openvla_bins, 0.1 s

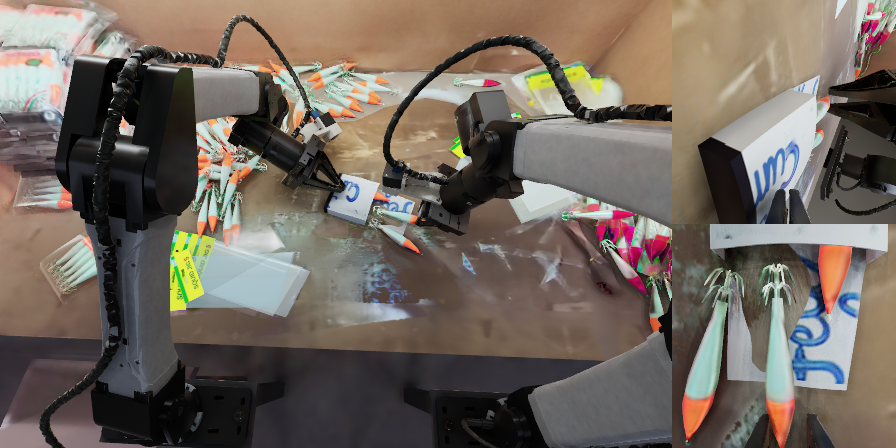R 153 -14 580, -30 30 91, 30 -87 39, 22. L 4 -68 595, 83 49 28, 43 -22 -87, 4. Camera 549, -2 -42 -91

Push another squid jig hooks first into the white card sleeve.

128 128 127 128 128 128 62 128 128 128 128 128 128 12
